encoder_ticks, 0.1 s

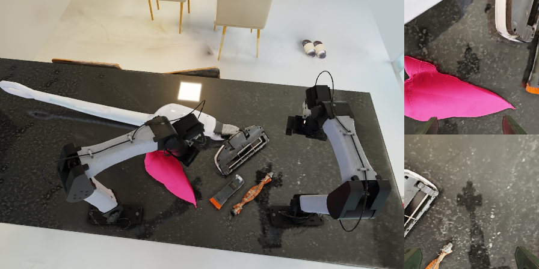R joints 2 75 72 -72 4 11, 264 -351 202, 28 -6 -96, -18 -98 1, 92. L joints -58 88 79 -66 -4 -20, 180 76 179, 19 -19 -96, -62 -78 3, 63. Camera -198 28 989, 50 -1 -87, 0 -100 1
2069,2899,2871,1232,2092,2178,92,1385,3050,2944,1302,2005,1823,63

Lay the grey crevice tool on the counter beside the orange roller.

2069,2899,2871,1232,2092,2178,92,1464,2988,2950,1262,2008,1898,63
